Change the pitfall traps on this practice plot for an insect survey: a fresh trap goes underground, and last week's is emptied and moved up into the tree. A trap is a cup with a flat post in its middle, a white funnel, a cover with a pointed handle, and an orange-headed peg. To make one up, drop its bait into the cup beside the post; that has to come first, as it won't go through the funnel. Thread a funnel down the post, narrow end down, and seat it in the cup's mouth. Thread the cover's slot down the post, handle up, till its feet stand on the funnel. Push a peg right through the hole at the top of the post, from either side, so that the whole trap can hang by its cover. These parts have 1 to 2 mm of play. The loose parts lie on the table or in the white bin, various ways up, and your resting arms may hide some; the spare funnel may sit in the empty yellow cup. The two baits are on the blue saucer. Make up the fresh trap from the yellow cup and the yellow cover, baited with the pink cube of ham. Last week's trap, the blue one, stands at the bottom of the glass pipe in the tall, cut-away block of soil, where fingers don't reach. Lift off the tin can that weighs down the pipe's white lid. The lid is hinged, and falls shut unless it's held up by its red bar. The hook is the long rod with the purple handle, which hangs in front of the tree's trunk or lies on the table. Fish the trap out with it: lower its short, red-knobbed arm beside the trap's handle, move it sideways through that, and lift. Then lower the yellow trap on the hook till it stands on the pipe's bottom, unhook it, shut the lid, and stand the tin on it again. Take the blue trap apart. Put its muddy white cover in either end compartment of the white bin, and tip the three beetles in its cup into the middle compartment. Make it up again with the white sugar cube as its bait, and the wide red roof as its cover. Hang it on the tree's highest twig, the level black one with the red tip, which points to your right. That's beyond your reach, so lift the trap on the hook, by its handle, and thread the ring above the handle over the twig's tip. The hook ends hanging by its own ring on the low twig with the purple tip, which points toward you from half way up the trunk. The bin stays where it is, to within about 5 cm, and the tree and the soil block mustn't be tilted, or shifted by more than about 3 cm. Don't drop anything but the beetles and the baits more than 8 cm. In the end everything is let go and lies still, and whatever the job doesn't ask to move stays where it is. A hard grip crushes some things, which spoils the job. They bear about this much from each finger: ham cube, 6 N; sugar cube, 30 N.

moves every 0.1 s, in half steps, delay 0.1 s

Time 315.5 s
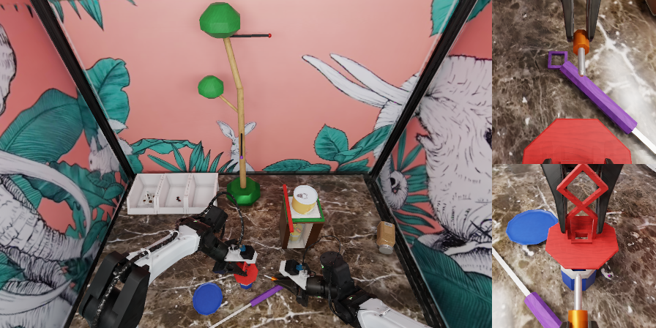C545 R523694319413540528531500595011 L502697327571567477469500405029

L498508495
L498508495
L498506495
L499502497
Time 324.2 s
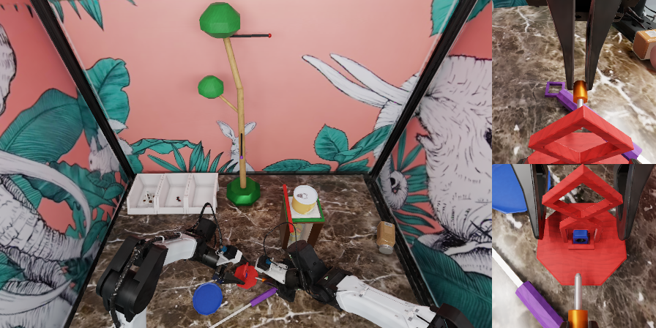C545 R516701321433571523532500595011 L502703327590530470469498405058

L504498498
hold
hold
hold
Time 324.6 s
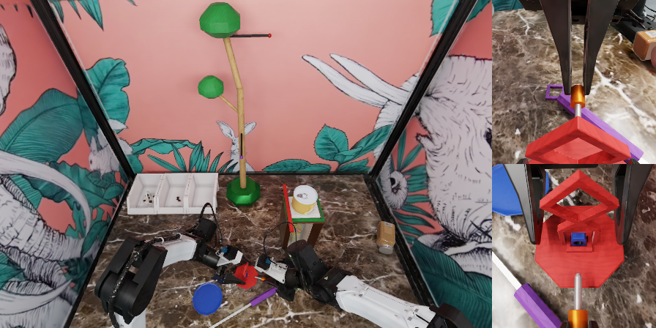C545 R516701321433571523532500595011 L503702326590530470469500405058

hold
hold
L500502500499500502460
L500502500499500502460
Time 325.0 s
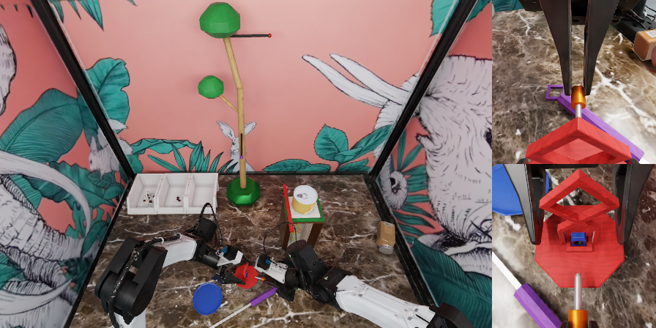C545 R516701321433571523532500595011 L503702327591530470469500405049

L500502500499500502461
L499502502499500502472
L500504500499500502472
L500506500499500502472
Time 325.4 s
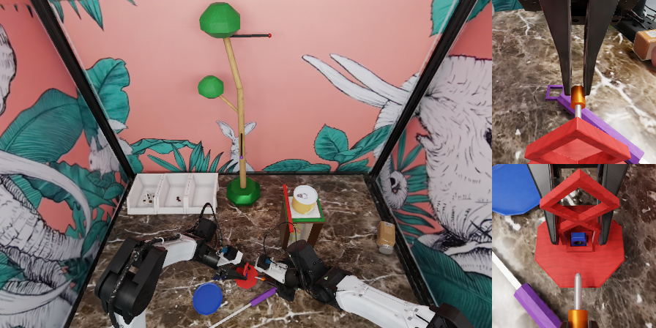C545 R516701321433571523532500595011 L503702326590530470468500405029

L499506502
L499506502
L499506502
L500506500
L500506500
L499506502
L499506502
L500504500
L499504502
L499504502
L499504502
L500504500
L500504500
R491502504 L500504500
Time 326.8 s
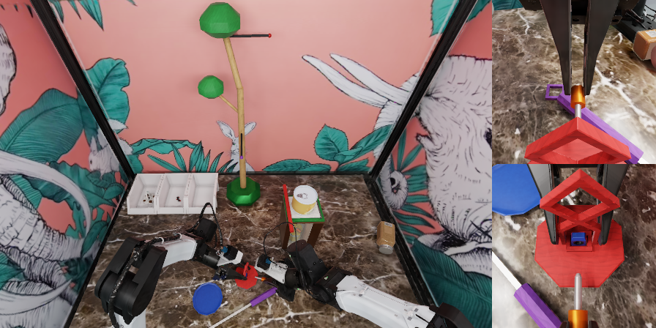C545 R516701321433571523532500595011 L503702326590531470469500405029

R483504509 L500504500
R483502509 L500504500
R482498508 L500504500
R482496508 L500504500
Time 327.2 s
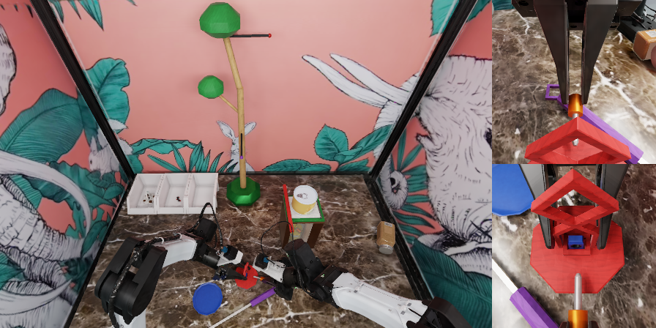C545 R514702322434572522532501595011 L503702326590531470469500405029

R478498510 L500504500
R479500509 L500504500
R482502508 L500504500
R485502505 L500504500
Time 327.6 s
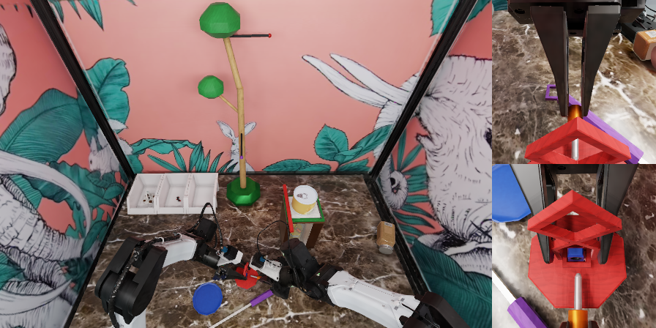C545 R512703323434572522532501595011 L503702326590530470468500405029

R485502505 L500504500
R489500503 L500504500
R492496502 L500504500
R494494503 L500504500
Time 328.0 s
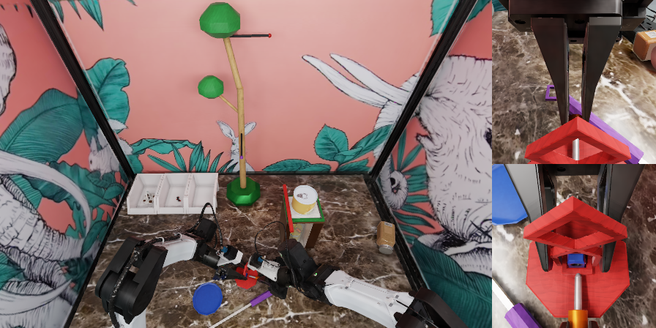C545 R511704324434572522532501595011 L503702326590530470468500405029

R494494503
R492494502
R494494503
R494494503
R494494503
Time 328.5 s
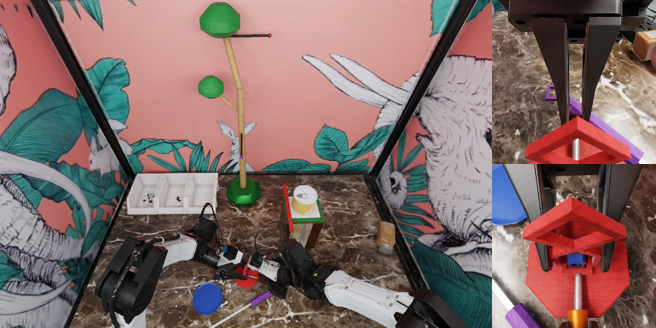C545 R511704324434572522533501595011 L503702327590530470468500405029

R494494503
R494494503
R494496503
R494494503
R494494503
R493492501
R493490501
R490490501
R488490500
R488490500
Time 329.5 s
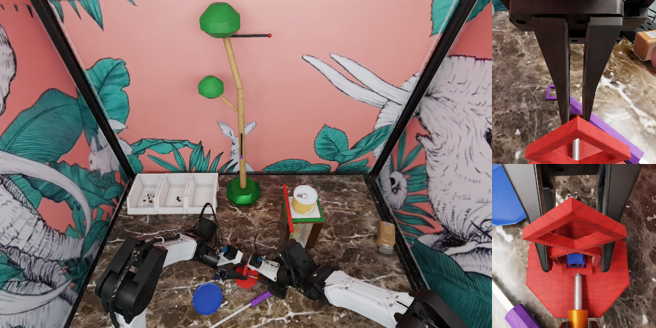C545 R511704324434572523533501594011 L503702327591530470469500405029

R488490500
R488490500
R488490500
R489490499
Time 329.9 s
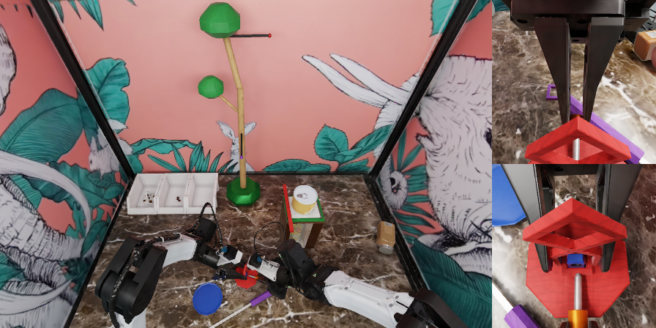C545 R511704324435572523534500594011 L503702327591530470469500405029

R489490499
R489490499
R488490500
R488490500
R489490499
R488490500
R488490500
R489490499
R498488496501496503490
R504488493
R504488493
R503484495
R501480494502496504490
R497482498502496504490
R494484499
R492492498
R491498495
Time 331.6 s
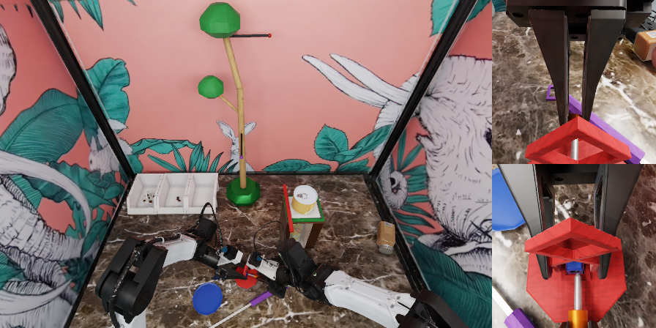C545 R510702324434571524534499594011 L503702327591530470469500405029

R496502495
R496502495
R496502495
R496502495
R496502495
R496502495
R496502495
R496502495
R496500495
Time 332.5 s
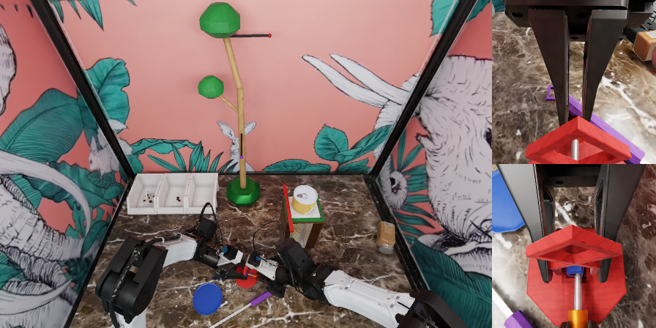C545 R510702324434571524534499594011 L503702327591530470469500405029

R496498495
R497496498
R500494500
R500494500
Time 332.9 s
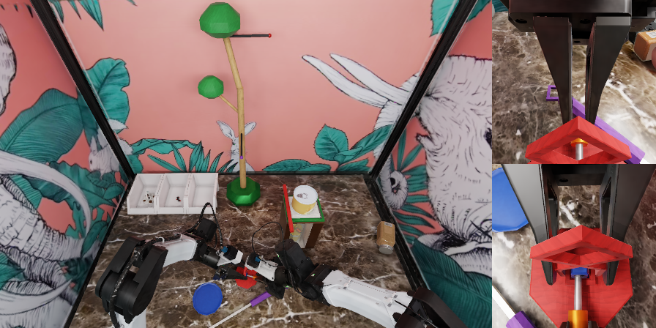C545 R509703324434572523533500594011 L503702327591530470468500405029

R494492503502498505490
R489490507504498509490
R483492509503498511490
R481492510504498514490
R478490510505498516490
R477488512506500517490
R478486510506500517490
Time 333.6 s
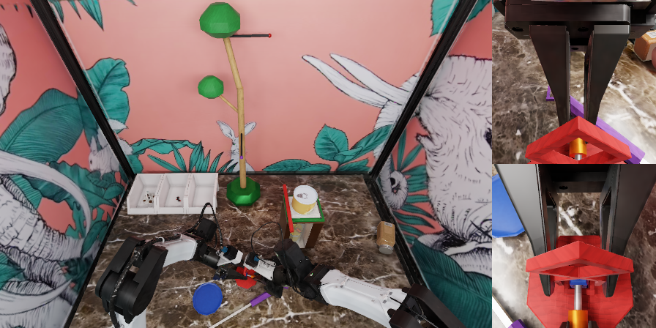C545 R507704325432570523532500595011 L503702327591530470468500405029

R479490509505500515490
R480494507505500515490
R484494505505502512490
R488492505503502511490
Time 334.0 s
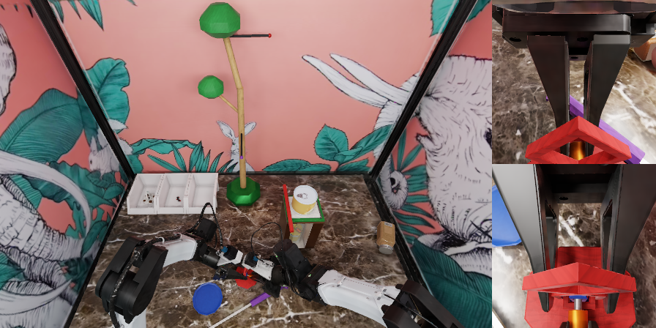C545 R505704325429567523531500595011 L503702327591530470469500405029

R491492504502502508490
R492492502502500508490
R492492502503500506490
R492492502503500506490
R492492502503500506490
R491492504503500506490
R492492502503500506490
R492492502503500506490
R492492502503500506490
R492492502503500506490
R492492502503500506490
R491492504503500506528
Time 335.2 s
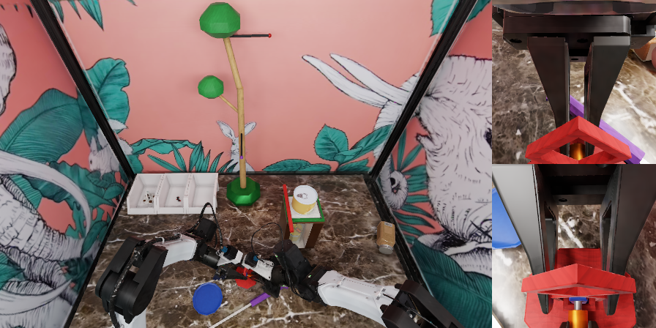C545 R505704325429566524532500595011 L503702327591530470469500405029

R491492504503500506528
R494496503502502505521
R501500507
R501500507
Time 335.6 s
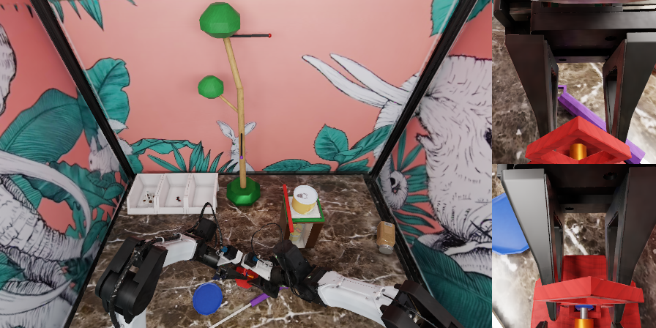C545 R504703325427564523531501595037 L503702327591530470469500405029

R501500507
R511488501
R518478496499500497500
R535464488
R553450480
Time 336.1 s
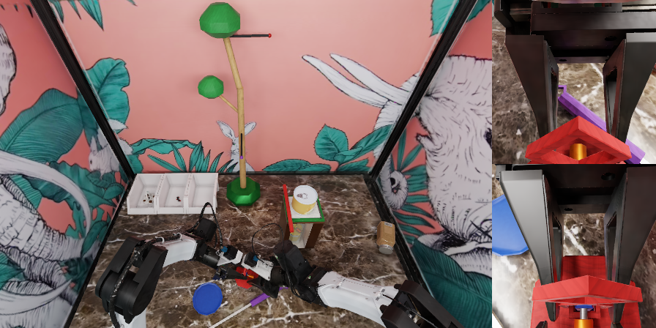C545 R504702325427564523531501595037 L503702327591530470469500405029

R563446478499500497500
R575468473495502493500
R563510469486500485500
R549536466481500480500
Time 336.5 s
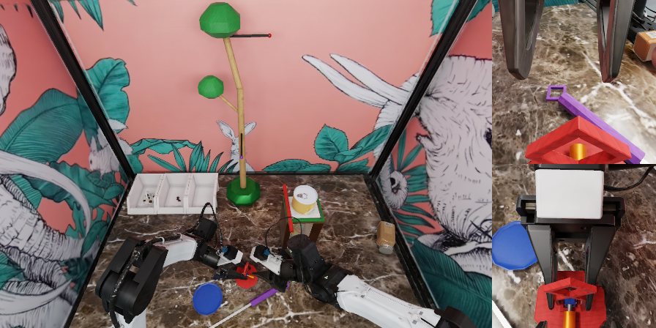C545 R509687326422555530532495595037 L503702327591530470469500405029

R538550466480498479500
R534548469481500480500
R532542472482500483500
R531540474484502484500
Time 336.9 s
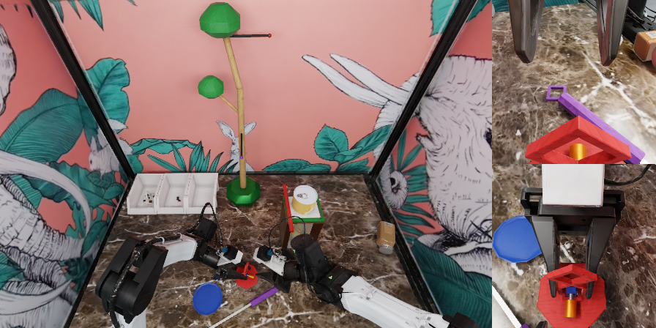C545 R510688325422557528531495595037 L503702327591530470469500405029

R529536477485502487500
R523530481486502488500
R517522487490502490500
R510516490492500493500
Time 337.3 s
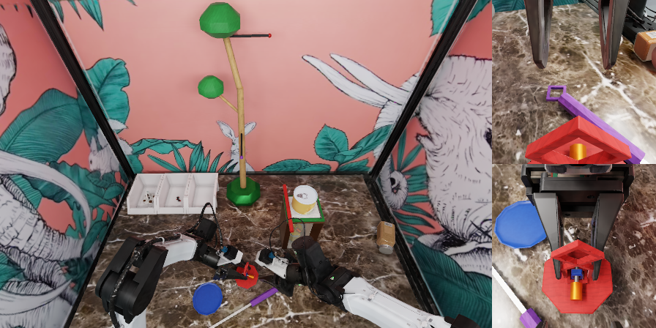C545 R513691323425561526531498595037 L503702327591530470469500405029

R507508495496500495500
R504504498
hold
hold
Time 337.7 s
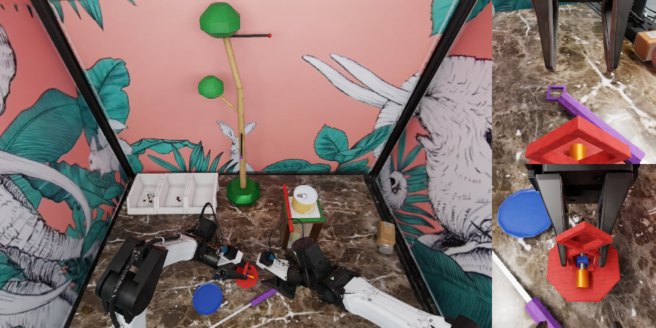C545 R514693321427564524531501595037 L503702327591530470469500405029

R498496503
R498498503
R498498503
hold
R499496502
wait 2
R516504495487524499500 L498502499500500500530
R534512489471546498500 L498502499500500500530
R557522473454568497500 L498500499500500500525
R569534459439582493500 L501478507499500493500
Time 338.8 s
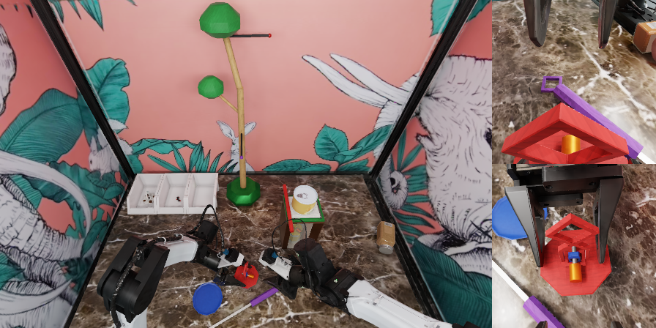C545 R517692322430565530542505591037 L503705326589533470468498405058

R575540448435588493500 L501482507501500494500
R578542443433588492500 L501482507501500494500
R576542447435588493500 L482476504498502495500
R572538451437588494500 L463472497498504496500
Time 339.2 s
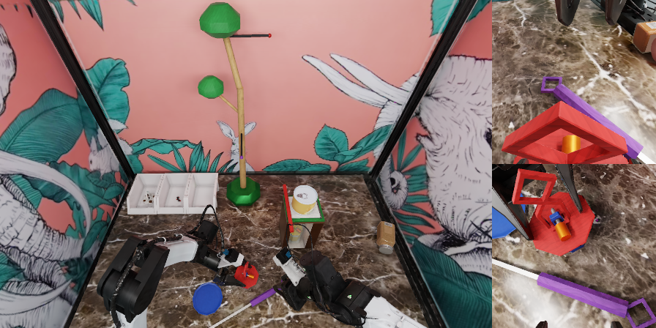C545 R526693315442573536572525565037 L503705326589533469468499405058

R560536458438586492500 L446456513498500495500
R552530465439586493500 L437444531501496494500
R538518478443586495500 L440412537503482483500
R528512488446586494500 L445388536506470473500
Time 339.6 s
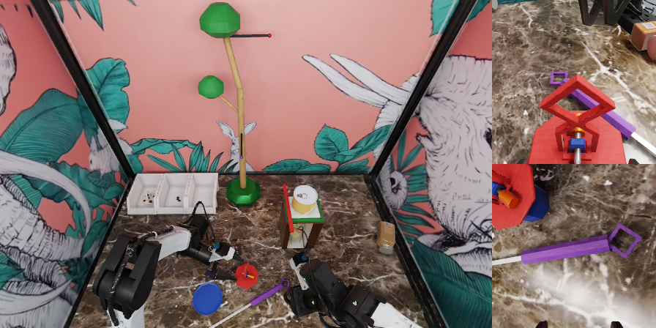C545 R533697309456584533589536529037 L496701329590533471469500405058

R520512497446586494500 L461350519512454459500
R515514502447584493500 L478312518521444443500
R505514507447584493500 L486298533532430435500
R499512511445584492500 L482292552539416428500
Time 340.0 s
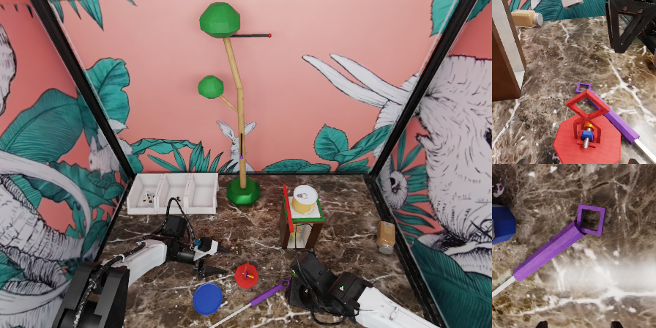C545 R534699310470593523591535478037 L487687332596526494492506401058

R493512517444586493500 L468284548537400422500
R487512518442586492500 L454256545544382415500
R485512519442582492500 L440218542553368406500
R482512520444578493500 L429190536562360395500
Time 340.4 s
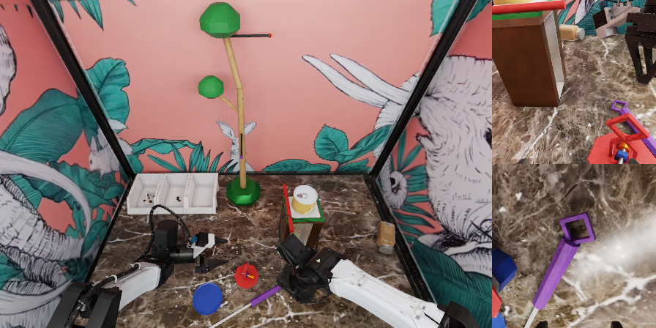C545 R531700315478597509574523437037 L487682338596519519517510402058

R486512520453564494500 L420178524566362388500
R490512517460552493500 L410188516566372388500
R498508503470534492500 L409224506560392398500
R505508491479520493500 L413278503548406415500
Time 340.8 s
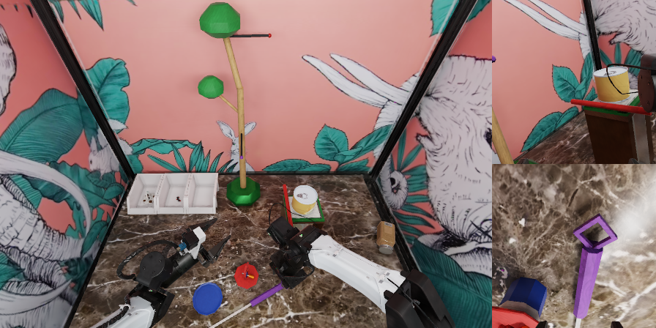C545 R527701323479598498552509415037 L485648340572477566569519431058

R511506481483512493500 L437326501536430433500
R511506481486508492500 L456348496532448444500
R511506485488506493500 L463394493523466463500
R510506487490504494500 L464430491517478475500
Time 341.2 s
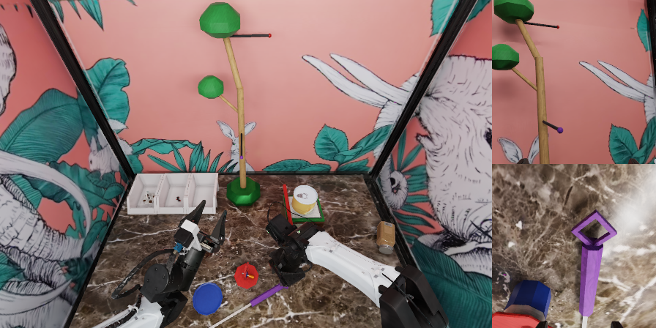C545 R527701322479598495548506412037 L482626342540451578590505457058

R509506489491504495500 L464450486514486483500
R507506492493502496500 L474454485515492486500
R504504498 L480454482515496486500
L483456481516498488500
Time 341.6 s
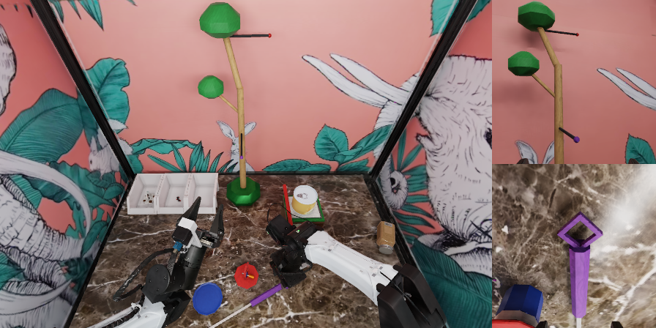C545 R528702321481598492546501411037 L480624343531450581594502465058

L488460481513500489500
L492470486511502493500
L496482491506502497500
L498490495
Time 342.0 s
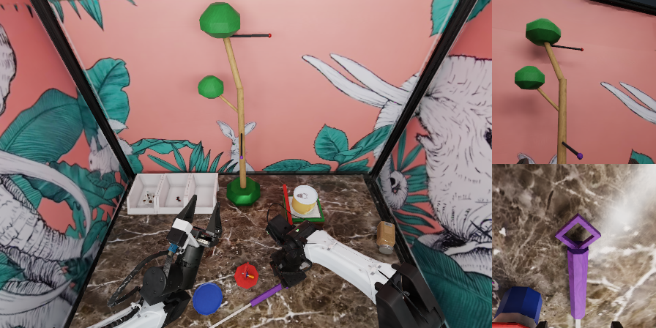C545 R528702321482598490546500411037 L478620341528444578594499466058

L500496496
hold
L504502500
L503504502
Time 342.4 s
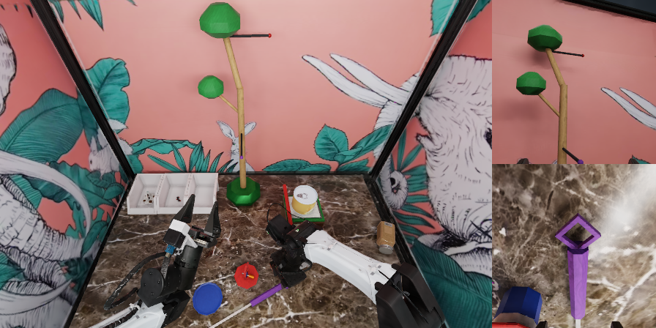C545 R528702321482598490546500411037 L477618340527442577594499466058

L505506503
L503506502
L503506502
L502506504
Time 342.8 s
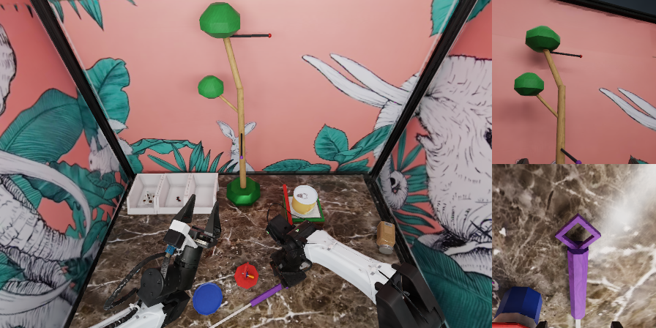C545 R528702321482598490546500411037 L478618340528442576594499465058

L502506504
L501504503
L501504503
hold
hold
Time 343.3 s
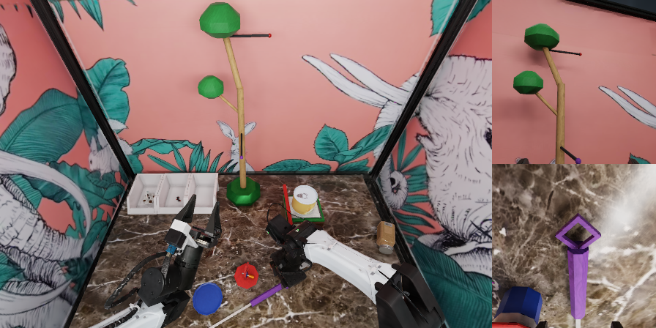C545 R528702321482598490546500411037 L478619340528443577594500465058

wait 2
R494518499
R488534498503500502500
R485550494
R489564487
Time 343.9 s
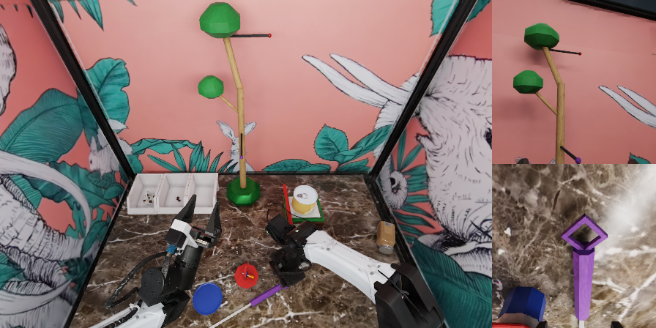C545 R527703322480598492546502411037 L478619340528443577594500465058

R489562487
R492556491499500502500
R494538494
R496534495
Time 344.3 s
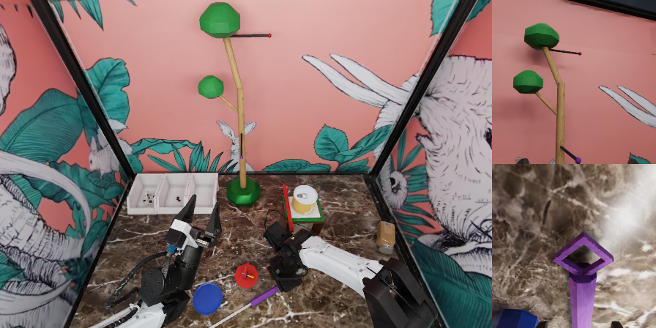C545 R526710321480598492546502411037 L478619340528443577594500465058

R498532496
R502534492
R506534490
R507532488
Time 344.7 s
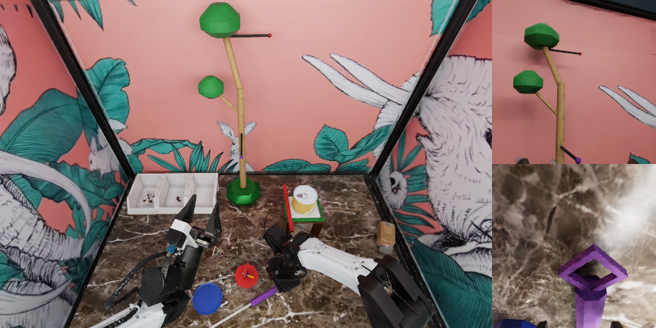C545 R525714322479597493546503411037 L478619340528443577594500465058

R507532488495500497500
R507532488495500497500
R505526487495500497500
R508520486
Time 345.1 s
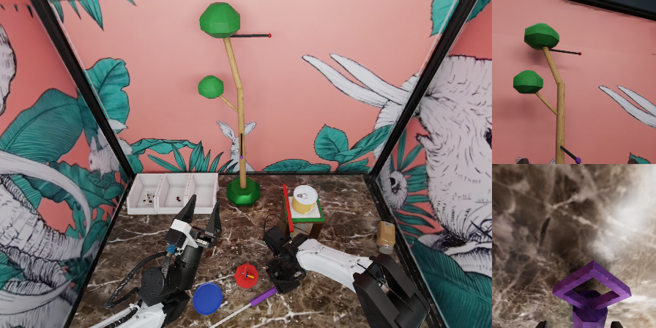C545 R525717321479597492546502411037 L478619340528443577594500465058

R507516488
R508514486
R508514486
R508514486
R507512488
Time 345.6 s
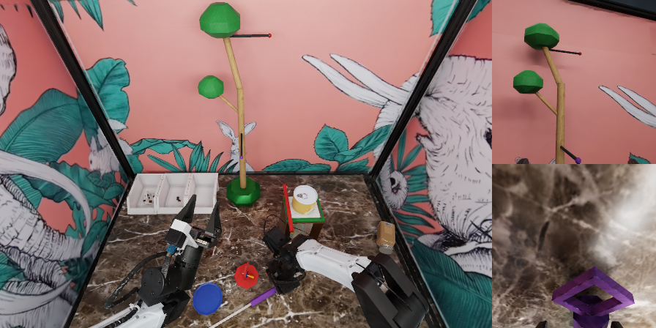C545 R525718321479597492546502411037 L478619340528443577594500465058

R505508491
R500504496
hold
hold
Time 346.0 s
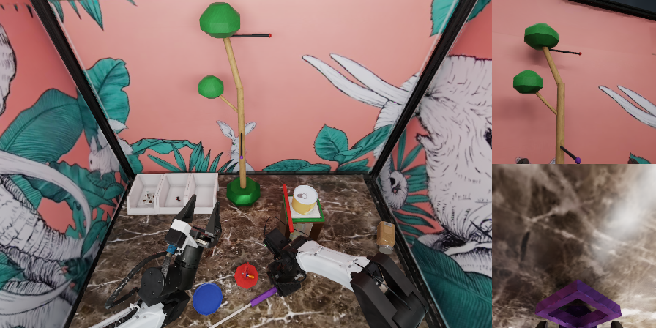C545 R526719320480598491546501411037 L478619340528443577594500465058

hold
R500500500500500500463
R500500500500500500463
R500500500500500500483
R500500500500500500483
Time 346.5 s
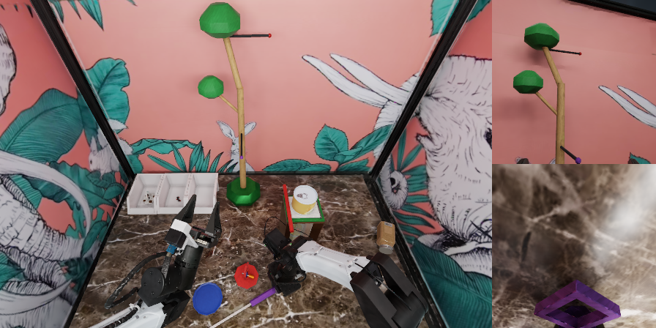C545 R526719320480598491546501411018 L478619340528443577594500465058

R500500500500500500483
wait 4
R504472484496500495490 L510546487487520511500
R510446471492500493490 L517592475473540524500
R510402466501490487490 L513646450460560537500
R502362471513482485490 L512676433451572546500
R489328482532468484490 L510686421449576549500
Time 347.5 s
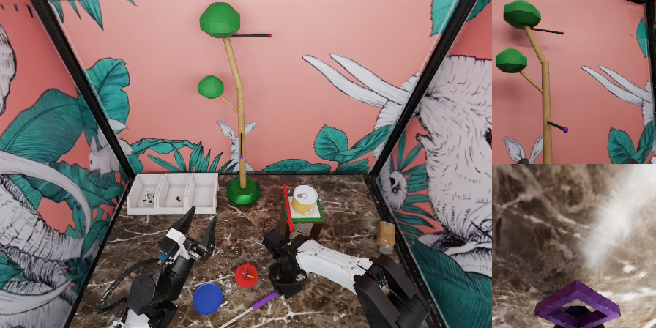C545 R527714317485598487548496412018 L476630335545454576587505452058

R491320488541460480490 L510688414449580549500
R488322489551450476490 L503690410447580546500
R488328493557444473490 L500690403444580542500
R481336494565438470490 L493690406445572540500
